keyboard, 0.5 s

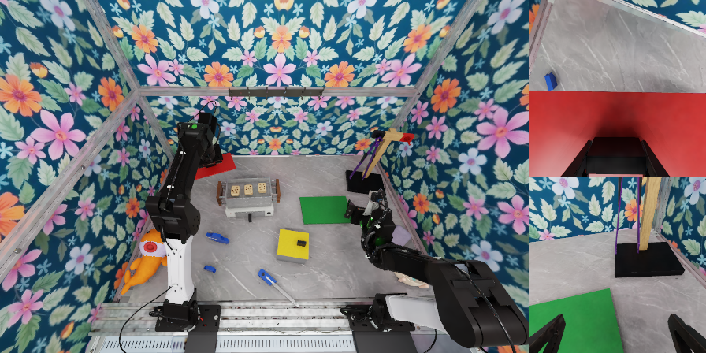R 393 677 406, 19 31 93, 98 1 -21, 93. L -224 582 547, -15 92 38, 94 0 35, 44. Camera 804, 0 77 63, 100 0 0

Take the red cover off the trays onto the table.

L> a29 f58 w30 q8 x44
